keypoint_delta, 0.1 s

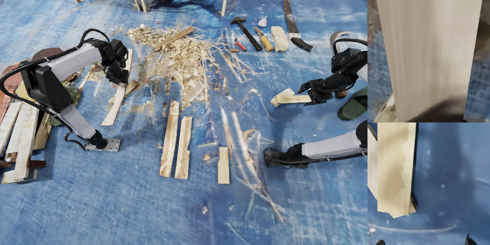R 572 592 324, -2 100 4, 18 4 -98, 64. L -381 612 458, -18 98 6, 98 18 -6, 45. Camera 716, -4 94 33, 100 4 0

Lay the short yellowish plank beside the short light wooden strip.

R529489513493492520486505511 L500500500456492502544508498
